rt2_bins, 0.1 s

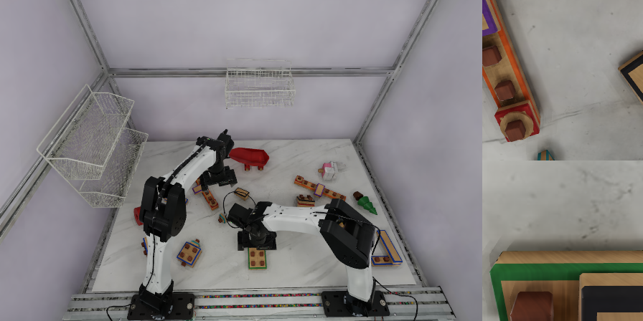R 185 -1 15, 0 0 -100, 0 -100 0, 87. L 386 135 110, 6 -2 -100, 24 -97 4, 87. Camera -127 62 878, 65 -1 -76, -2 -100 0

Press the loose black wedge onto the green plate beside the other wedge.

0 129 127 135 128 127 128 17 130 123 130 128 126 115 18
